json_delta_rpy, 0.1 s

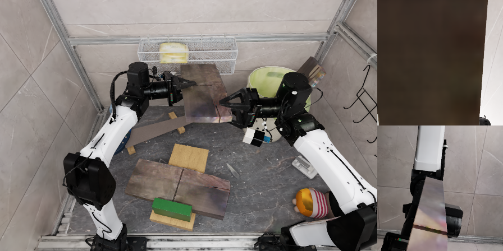R 266 -53 464, -6 100 1, -9 -2 100, 57. L 418 31 424, 21 -98 -6, 19 -2 98, 19. Camera -134 34 876, 64 1 -77, 0 -100 -2

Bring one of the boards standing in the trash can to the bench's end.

{"right": {"position": {"x": -0.2, "y": -0.7, "z": -0.7}, "grip": 0.85}, "left": {"position": {"x": -0.3, "y": -0.3, "z": 0.2}, "rotation": {"roll": 0.0, "pitch": -0.3, "yaw": 0.0}, "grip": 0.00}}
